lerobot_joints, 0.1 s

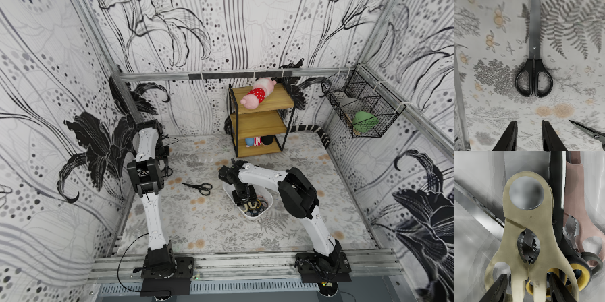R joints 49 128 100 -76 3 39, 245 -30 42, -11 -22 -97, 20 -96 20, 45. L joints 10 143 140 -88 -5 -2, 464 404 102, -1 10 -100, 20 -97 -10, 24. Camera -128 55 874, 65 0 -76, -2 -100 -3
{"right_j1.pos": 49.5, "right_j2.pos": 128.1, "right_j3.pos": 100.1, "right_j4.pos": -76.0, "right_j5.pos": 2.9, "right_j6.pos": 39.3, "right_grip.pos": 51, "left_j1.pos": 10.2, "left_j2.pos": 143.0, "left_j3.pos": 140.0, "left_j4.pos": -87.7, "left_j5.pos": -4.7, "left_j6.pos": -1.9, "left_grip.pos": 27}

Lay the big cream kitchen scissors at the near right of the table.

{"right_j1.pos": 49.2, "right_j2.pos": 128.3, "right_j3.pos": 100.3, "right_j4.pos": -76.4, "right_j5.pos": 3.1, "right_j6.pos": 39.0, "right_grip.pos": 51, "left_j1.pos": 10.2, "left_j2.pos": 143.0, "left_j3.pos": 140.0, "left_j4.pos": -87.7, "left_j5.pos": -4.7, "left_j6.pos": -1.9, "left_grip.pos": 26}
